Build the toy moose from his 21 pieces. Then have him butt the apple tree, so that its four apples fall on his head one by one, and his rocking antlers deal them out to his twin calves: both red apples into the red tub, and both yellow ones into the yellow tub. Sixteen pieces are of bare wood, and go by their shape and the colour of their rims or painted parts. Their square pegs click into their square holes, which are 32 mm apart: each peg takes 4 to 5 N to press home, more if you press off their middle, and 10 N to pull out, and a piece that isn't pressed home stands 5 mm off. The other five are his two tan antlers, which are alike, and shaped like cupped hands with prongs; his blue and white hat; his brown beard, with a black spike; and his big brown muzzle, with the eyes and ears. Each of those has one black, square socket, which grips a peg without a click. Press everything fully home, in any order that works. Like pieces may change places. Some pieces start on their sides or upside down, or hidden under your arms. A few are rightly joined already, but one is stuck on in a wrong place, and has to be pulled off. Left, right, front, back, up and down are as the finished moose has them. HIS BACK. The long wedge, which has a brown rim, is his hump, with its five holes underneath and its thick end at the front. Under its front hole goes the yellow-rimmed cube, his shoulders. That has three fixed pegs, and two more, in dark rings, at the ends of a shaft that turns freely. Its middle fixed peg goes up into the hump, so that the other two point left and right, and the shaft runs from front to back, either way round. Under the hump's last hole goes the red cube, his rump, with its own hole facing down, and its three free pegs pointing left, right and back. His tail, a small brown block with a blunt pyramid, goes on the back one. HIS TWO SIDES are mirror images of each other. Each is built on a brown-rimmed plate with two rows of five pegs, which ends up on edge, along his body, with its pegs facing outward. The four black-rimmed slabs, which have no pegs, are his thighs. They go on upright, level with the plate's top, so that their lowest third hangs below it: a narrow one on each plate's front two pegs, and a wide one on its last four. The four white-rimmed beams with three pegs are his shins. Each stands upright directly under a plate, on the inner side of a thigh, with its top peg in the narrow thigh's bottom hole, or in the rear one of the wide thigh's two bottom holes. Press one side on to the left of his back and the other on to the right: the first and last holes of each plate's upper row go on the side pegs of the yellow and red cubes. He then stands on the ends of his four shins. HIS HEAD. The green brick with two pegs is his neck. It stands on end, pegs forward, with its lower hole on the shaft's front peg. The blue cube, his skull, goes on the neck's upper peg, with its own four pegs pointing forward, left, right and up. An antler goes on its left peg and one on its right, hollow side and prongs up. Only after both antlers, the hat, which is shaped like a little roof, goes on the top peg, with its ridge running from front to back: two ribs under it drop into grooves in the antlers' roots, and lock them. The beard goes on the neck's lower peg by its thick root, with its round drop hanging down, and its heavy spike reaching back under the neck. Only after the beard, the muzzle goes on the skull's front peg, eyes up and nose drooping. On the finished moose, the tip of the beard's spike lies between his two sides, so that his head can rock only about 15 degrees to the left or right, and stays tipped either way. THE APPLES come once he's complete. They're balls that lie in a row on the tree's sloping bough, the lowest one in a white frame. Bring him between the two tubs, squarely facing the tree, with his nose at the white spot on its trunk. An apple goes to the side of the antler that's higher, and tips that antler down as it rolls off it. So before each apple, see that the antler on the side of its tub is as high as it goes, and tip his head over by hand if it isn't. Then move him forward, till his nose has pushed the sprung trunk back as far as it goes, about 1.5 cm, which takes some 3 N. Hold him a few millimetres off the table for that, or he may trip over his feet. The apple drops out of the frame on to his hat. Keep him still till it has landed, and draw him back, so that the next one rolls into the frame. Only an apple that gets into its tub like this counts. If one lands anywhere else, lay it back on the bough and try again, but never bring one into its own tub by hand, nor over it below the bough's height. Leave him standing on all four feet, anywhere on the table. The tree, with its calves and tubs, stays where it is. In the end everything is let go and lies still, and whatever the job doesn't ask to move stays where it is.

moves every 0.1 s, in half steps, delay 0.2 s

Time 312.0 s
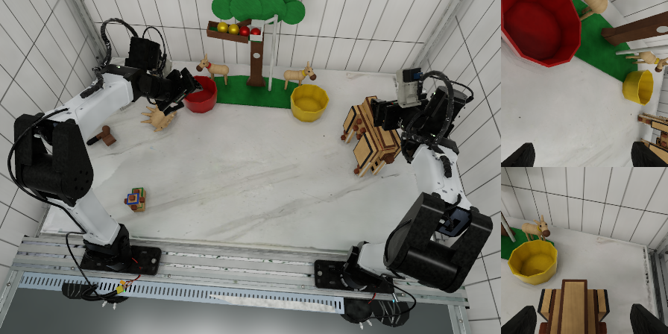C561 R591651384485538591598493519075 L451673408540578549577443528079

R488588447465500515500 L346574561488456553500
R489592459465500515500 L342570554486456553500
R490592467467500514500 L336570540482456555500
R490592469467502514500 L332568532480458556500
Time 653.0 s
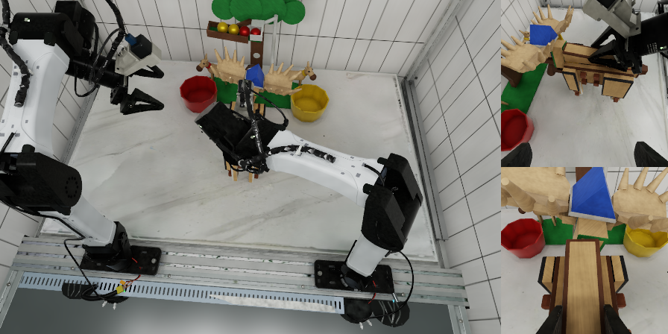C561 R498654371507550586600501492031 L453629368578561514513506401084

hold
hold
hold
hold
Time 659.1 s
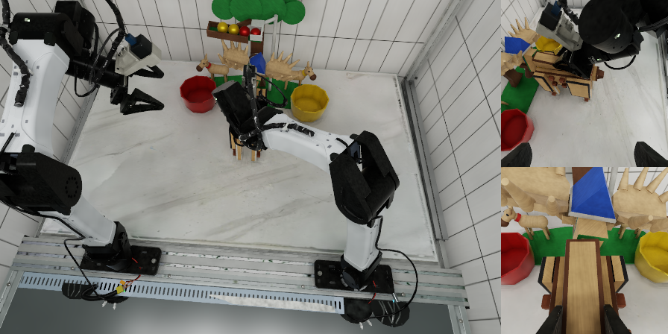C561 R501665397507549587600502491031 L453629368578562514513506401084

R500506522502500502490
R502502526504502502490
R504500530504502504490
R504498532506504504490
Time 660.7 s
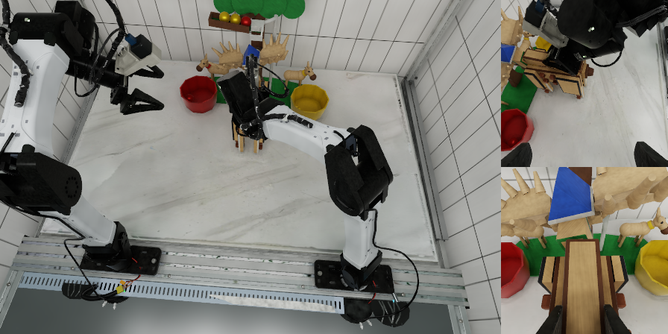C561 R502666402507549587600501491031 L453629368578562514513506401084

R503494514506504504490
R503492514506504504490
R503492514506504504490
R503492514506504504490
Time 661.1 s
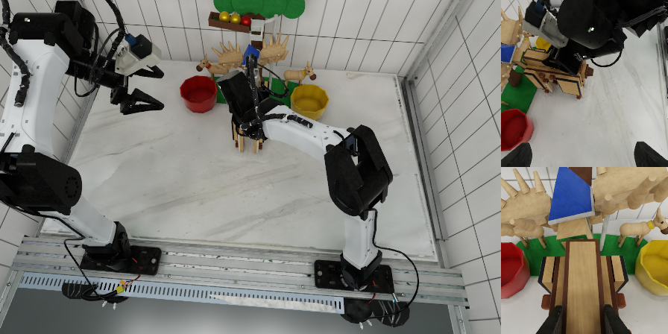C561 R502666402507549587600501491031 L453629368578562514513506401084

R503492514506504506490
R503492514506504504490
R503492514506504504490
R500496502506504504490
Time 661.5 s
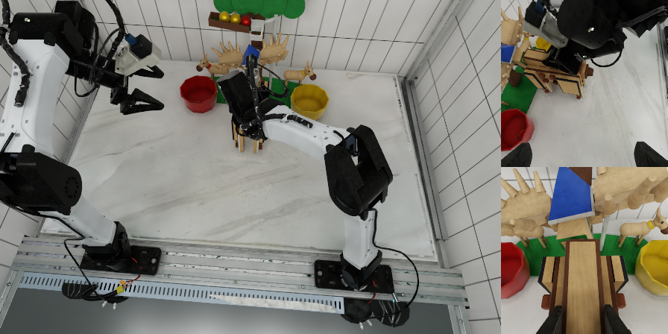C561 R502666402507549587600501491031 L453629368578562514513506401084

R499498488504502504490
R496500476
R496504466502502502490
R496502466
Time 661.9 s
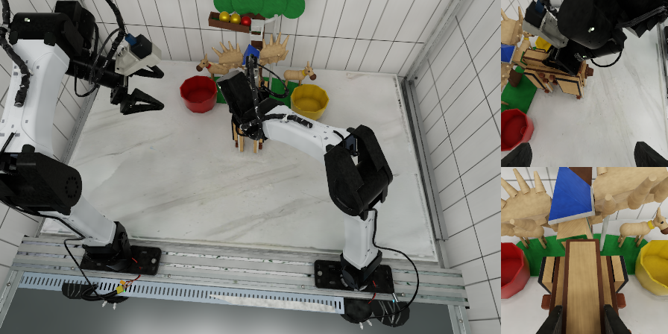C561 R502666402507549587600502491031 L453629368578562514513506401084

R499502460498500500490
R499502454
R500502452496498498490
R503496454
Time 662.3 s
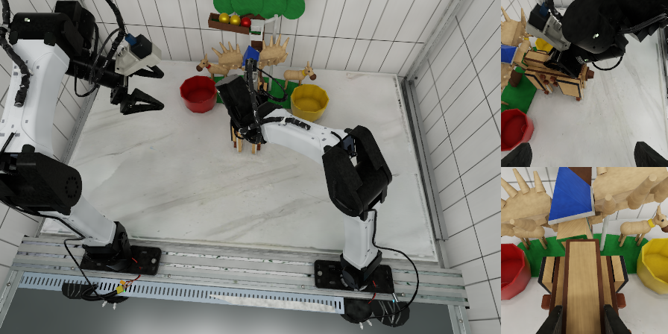C561 R501668401508547588599503490031 L453629368578562514513506401084

R503496454494498496490
R503498454494498496490
R502500452494498496490
R504500450494498496490
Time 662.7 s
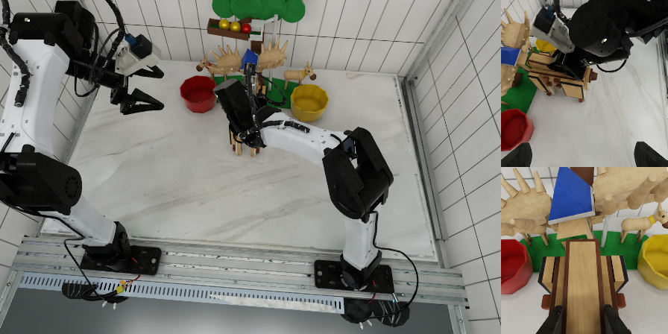C561 R500668398507547588599503490031 L453629368578562514513506401084

R507500455494498496490
R509500459494498494490
R509500463494498494490
R509500463494500494490
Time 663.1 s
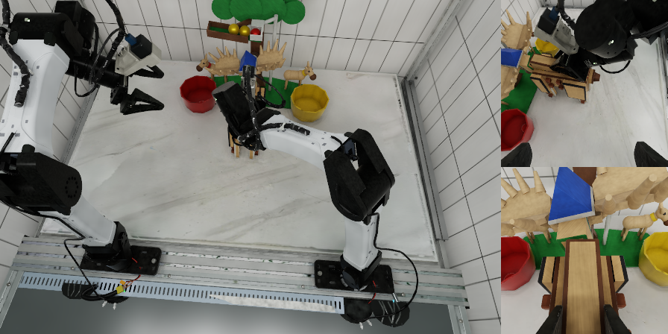C561 R499668397506547588600503491031 L453629368578562514513506401084

R509500463494500494490
R509500463494500494490
R509500463494498494490
R509500463494500494490
R510500467494500494490
R510502473494500494490
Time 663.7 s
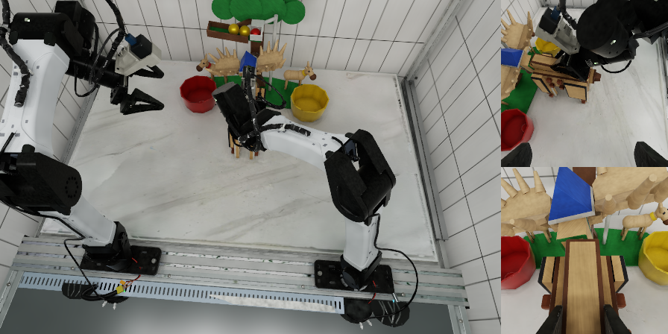C561 R499667396506547588600503491031 L453629368578562514513506401084

R512502475494500494490
R512502477494500494490
R514502477494500494490
R512502477494500494490
R512502477494500494490
R512502475494500494490
R514502477494500494490
R514502477494500494490
R514502477494500494490
R512502477494500494490 L499518520494490500486
R512502475493500492490 L501536540490480501486
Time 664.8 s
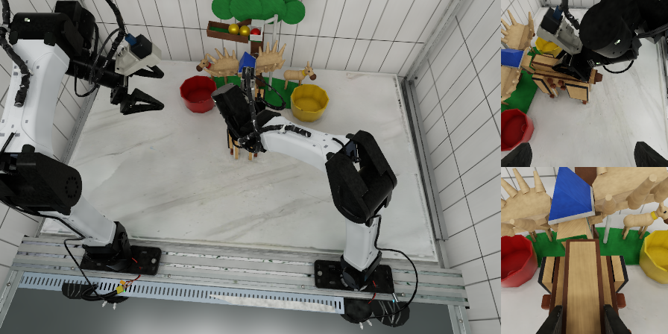C561 R499667395506547588600504491031 L453629368578562514513506401084

R511502479494500494490 L503566572482462497465
R509504481496500494490 L505580598478448498472
R507506483496500494490 L506584614477434492460
R507504483496500494490 L507574624481426487470
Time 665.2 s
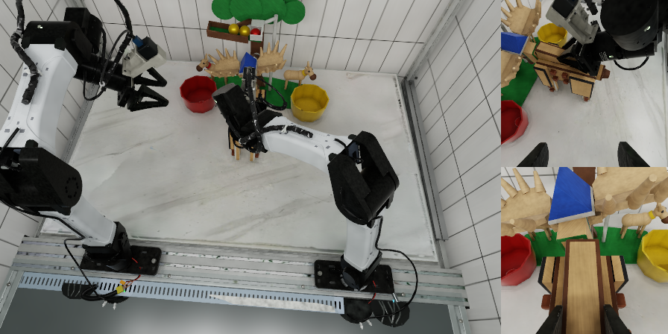C561 R500667395506548588600503491031 L454640374576563515526493404043

R507502483496500494490 L509568624482420479470
R507504483496500494490 L509554624488418473484
R507502483496500494490 L513542621491418465500
R507502483496500494490 L517530623493418458500
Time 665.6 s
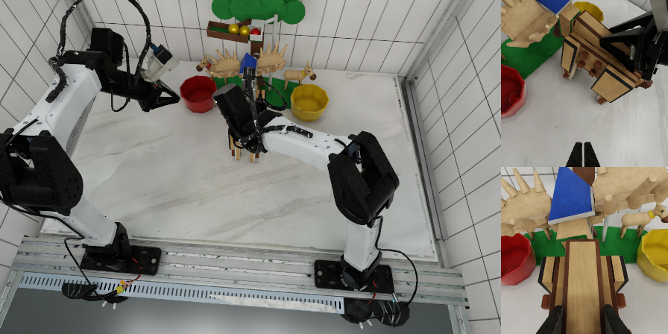C561 R500667394506548587600503491031 L455658388571564529556474421000

R507502483496500494490 L523518625494420448500
R507502483496500494490 L525516626496422442500
R507502483496500494490 L529518620493424432500
R507502485 L533512616495428426500
